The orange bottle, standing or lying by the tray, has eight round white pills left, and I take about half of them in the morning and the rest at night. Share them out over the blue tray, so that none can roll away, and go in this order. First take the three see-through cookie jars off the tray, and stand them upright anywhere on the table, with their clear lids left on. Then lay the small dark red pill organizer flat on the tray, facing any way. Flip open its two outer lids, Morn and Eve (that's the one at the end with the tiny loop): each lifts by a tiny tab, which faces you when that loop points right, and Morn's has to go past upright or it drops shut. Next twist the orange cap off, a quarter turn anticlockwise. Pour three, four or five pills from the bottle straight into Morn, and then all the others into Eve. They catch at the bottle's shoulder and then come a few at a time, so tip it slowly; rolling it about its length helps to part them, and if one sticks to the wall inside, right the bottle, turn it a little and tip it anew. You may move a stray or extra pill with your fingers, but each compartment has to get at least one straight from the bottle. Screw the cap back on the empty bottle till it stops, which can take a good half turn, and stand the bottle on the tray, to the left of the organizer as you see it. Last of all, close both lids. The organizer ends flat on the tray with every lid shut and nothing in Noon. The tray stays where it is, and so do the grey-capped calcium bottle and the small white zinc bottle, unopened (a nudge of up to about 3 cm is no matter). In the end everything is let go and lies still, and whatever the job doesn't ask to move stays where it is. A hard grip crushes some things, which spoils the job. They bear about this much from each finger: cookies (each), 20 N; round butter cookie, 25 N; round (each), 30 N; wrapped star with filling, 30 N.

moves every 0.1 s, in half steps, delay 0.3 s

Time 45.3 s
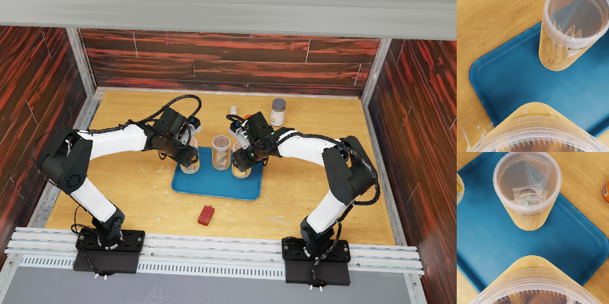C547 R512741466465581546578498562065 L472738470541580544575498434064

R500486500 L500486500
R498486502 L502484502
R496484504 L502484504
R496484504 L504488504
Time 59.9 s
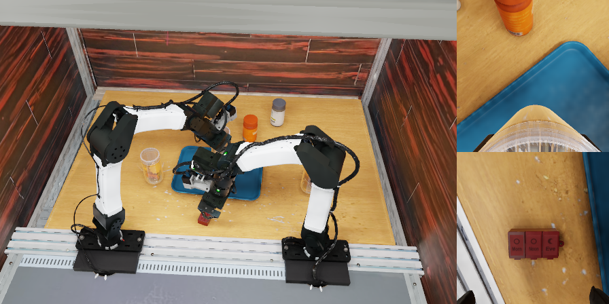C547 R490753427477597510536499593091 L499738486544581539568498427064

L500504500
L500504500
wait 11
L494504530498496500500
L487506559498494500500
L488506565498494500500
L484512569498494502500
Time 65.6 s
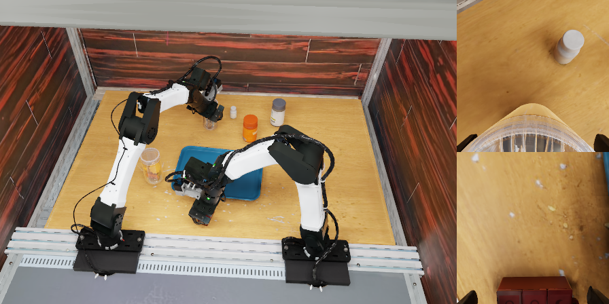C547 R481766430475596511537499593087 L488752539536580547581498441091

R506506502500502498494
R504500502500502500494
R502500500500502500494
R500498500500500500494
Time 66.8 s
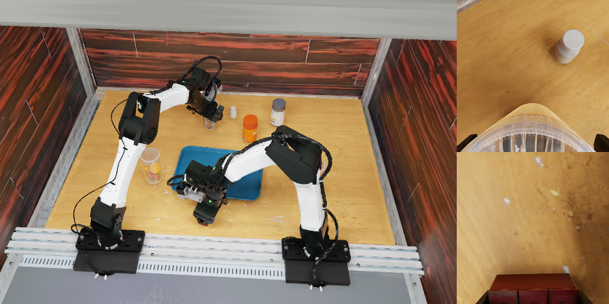C547 R484770429478597510537499593062 L488752539536580547581498441091

R496496502500500502507
R496496502
R496496500
R496496500
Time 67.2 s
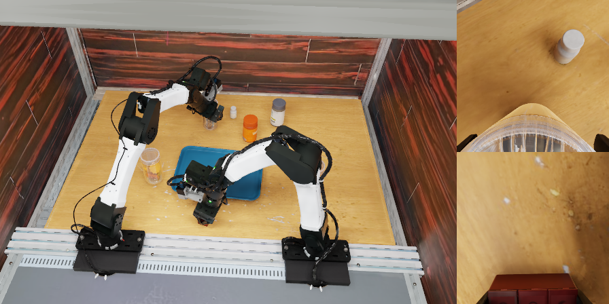C547 R484770429478597510537499593062 L488752539536580547581498441091

hold
hold
hold
R500464502 L487474485
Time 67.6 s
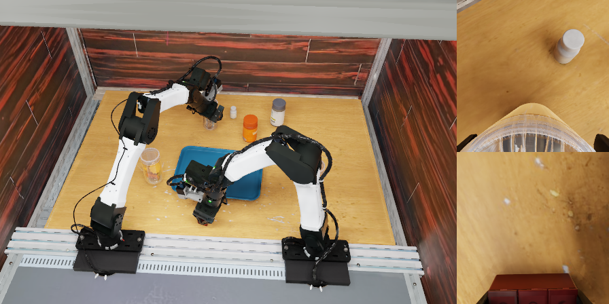C547 R484769429478597510537499593062 L488752539536581547581498441091

R500432504 L476448469
R510426531502506502500 L469418458
R521436555502510502500 L470374464508500496500
R538460572500514498500 L470352472514498493500
R544484574498514496500 L462374460510496493500
R542494574498512496500 L451408445504494498500
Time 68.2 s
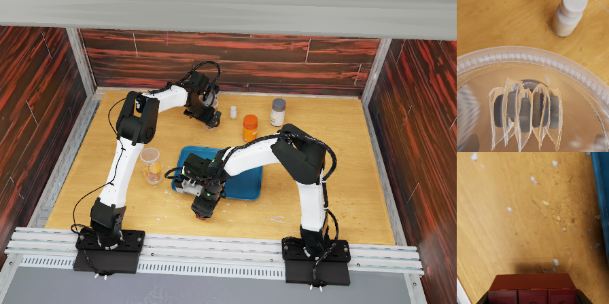C547 R482762432477597511539499592062 L485753532533584542580498441091

R534498574500510498500 L446434433498494500500
R528502574498508500500 L444446433498492500500
R528508574498508498500 L442450433498490500500
R530514572496508498500 L442452431500488500500
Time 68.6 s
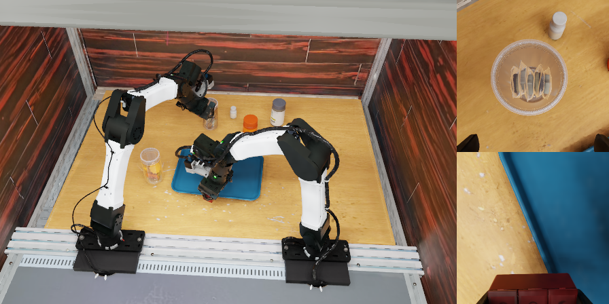C547 R489758446479597514551498586062 L479738525534583545581498441091

R521514545 L459456456502488498500
R519512545496502498500 L459456456502488498500
R519510553496504498500 L453460453502486500500
R522510569496508500500 L440462435500484500500
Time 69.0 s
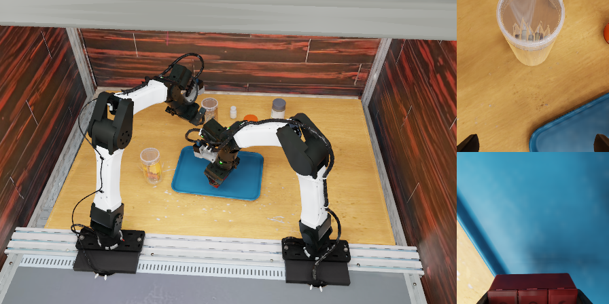C547 R494757460480597517558497581062 L471735513531586541582497443091

R521512551496506498500 L453460455502486500500
R523514545496504498500 L455458457502486498500
R521514545496504498500 L453464453502486500500
R521514559496506498500 L442472433498484502500
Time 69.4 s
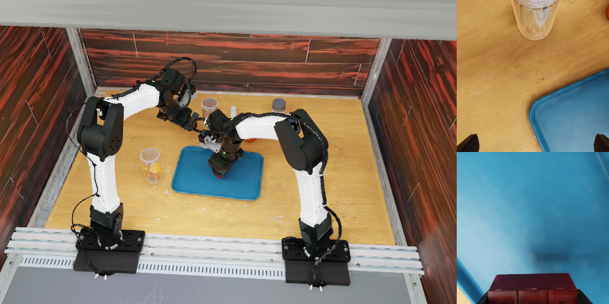C547 R497757470481596519564497577062 L465734504528587540585497447092

R519514545496506498500 L455468451500488500500
R518518535496504498500 L455466453500488500500
R513522523494502498500 L453470451500486500500
R510522527 L448476441496486502500
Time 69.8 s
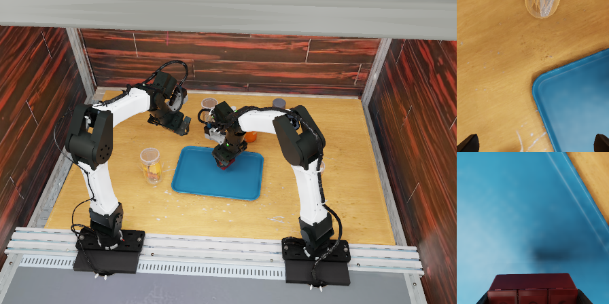C547 R501757479483596520568497573062 L458731496525588540587497451092

R509520521496500500500 L459474454498488502500
R509528512 L466474464500490500500
R502534502 L468482468500490500500
R498540498496496500500 L468484466500490502500
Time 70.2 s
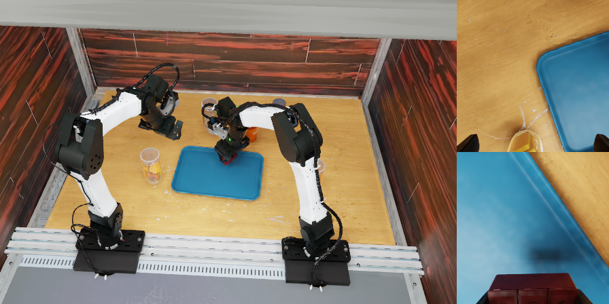C547 R503759485484597520571497571062 L452729488523589539589497454092

R498544496496496500500 L472480472500490500500
R500544494494496498500 L477480477502492500500
R502542492494496498500 L477482479502492500500
R502542492496496500500 L479484479502492500500
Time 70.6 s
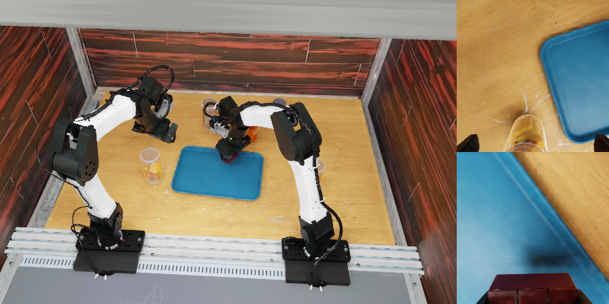C547 R503760487484596521572497570062 L449728483521590538590497456092

R502536492 L483484485502492500500
R503538490496496500500 L488484493504494500500
R502538492496496500500 L490486497504494500500
R502536492496496500500 L490486497504494498500
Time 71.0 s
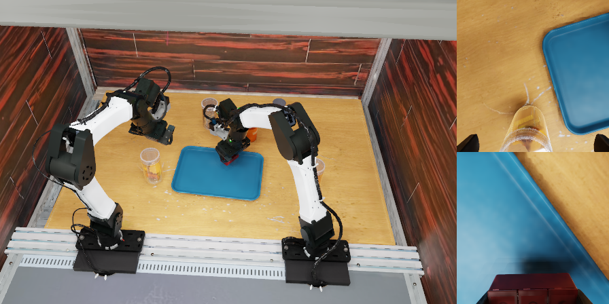C547 R503763487484597520572497570062 L447728480520591537590497457092

R503534490494496498500 L490484499504494498500
R503532490494496498500 L492484498504494498500
R503528490494496498526 L494486498504496498500
R503526490494496498526 L498490500
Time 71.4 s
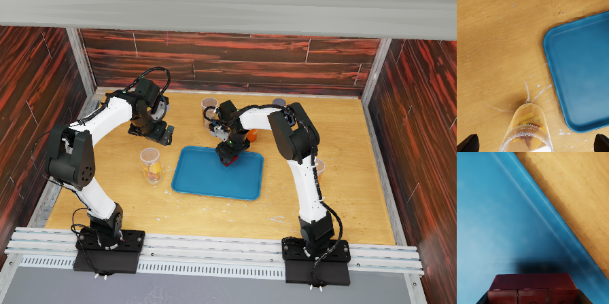C547 R503764487483596521572497570062 L446728480520591537591497458092

R503526490494496500516 L498496500
R503524490496496500500
R504516492
R502508498
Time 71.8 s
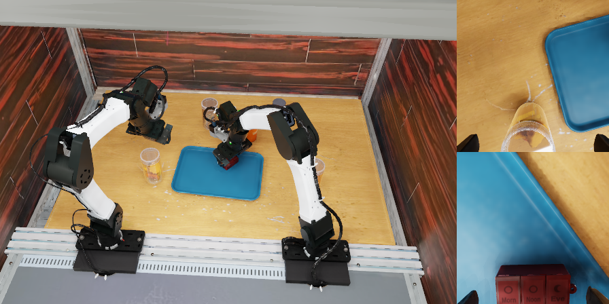C547 R503765487484596521571497570086 L445726479520590539591497459092

R498500502
hold
hold
hold
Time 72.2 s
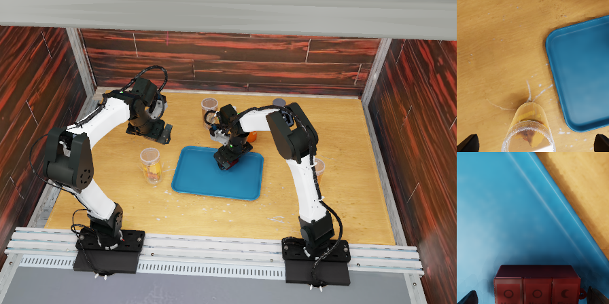C547 R503768486483597518570499571087 L445726479520590539592497460092

hold
R506472492498504502500
R511442485498508506500
R513434481495518516505
R509426481496528526505
R503434484496536534500
R497446486494538538500
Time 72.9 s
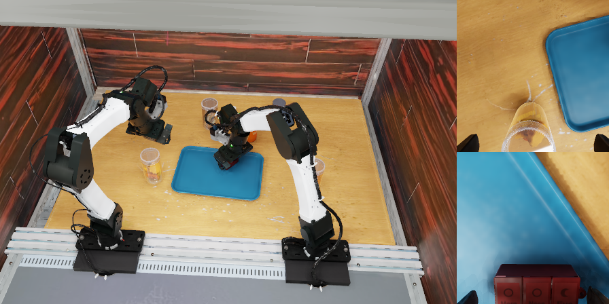C547 R504768485483597518570499571087 L445726479520590539592497460092

R491454488494540542500
R486454495497540544500
R482450499499542546500
R480446505501542546500
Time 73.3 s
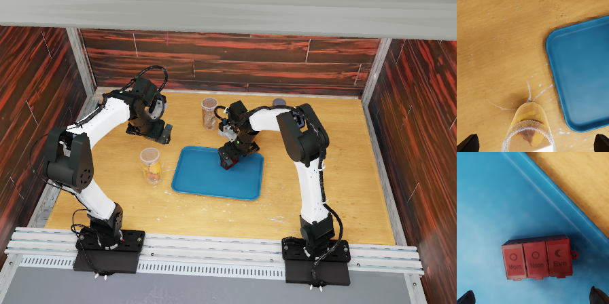C547 R506762481473595516580513559091 L445726479520590539592497460092

R480446507501542548500
R481446509503542548500
R481446509503542548500
R479446509503542548500
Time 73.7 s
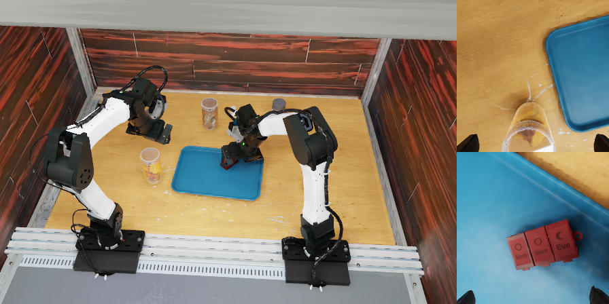C547 R506761479461590518586530541091 L445726479520590539592497460092

R479444513503542548500
R481442515503542548500
R483442515503542548500
R483440515505542548500
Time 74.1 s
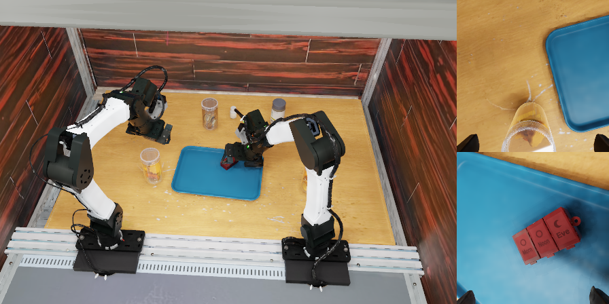C547 R505759477450583524586546521091 L445726479520590539592497460092

R485440515505542548500
R485438517505542548500
R483436517505542548500
R483436519507542550500
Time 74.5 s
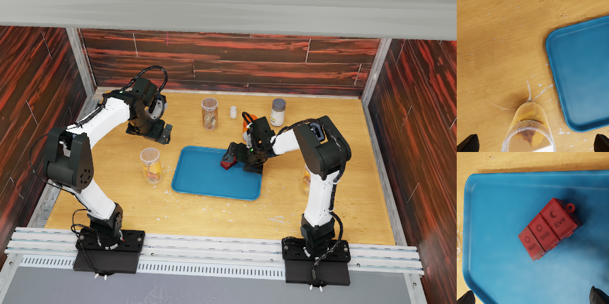C547 R504758475441575531579561502091 L445726479520590539592497460092

R485436519507544550500
R485438517507544548500
R485436519509544548500
R487436523509546548500
